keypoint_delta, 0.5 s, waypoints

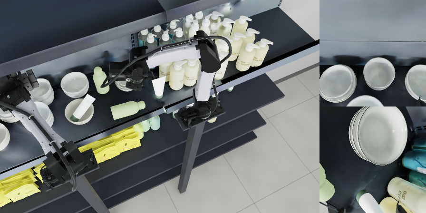R -103 946 737, -12 85 51, 23 -47 85, 47. L -521 807 630, -34 54 77, 91 -2 42, 92. Camera 1116, 0 84 54, 100 0 0

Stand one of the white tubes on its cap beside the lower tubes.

R618496482387451524511480531 L500500500
